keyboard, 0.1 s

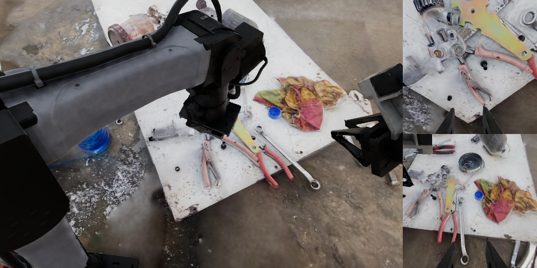R 236 377 199, -42 65 64, 85 3 53, 33. L -5 450 243, -2 100 5, 91 3 -41, 31. Camera 562, -4 88 46, 100 5 0

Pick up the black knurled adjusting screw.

R> a1 f4 q1 x5 L> d2 f10 w1 k1 e1 x1
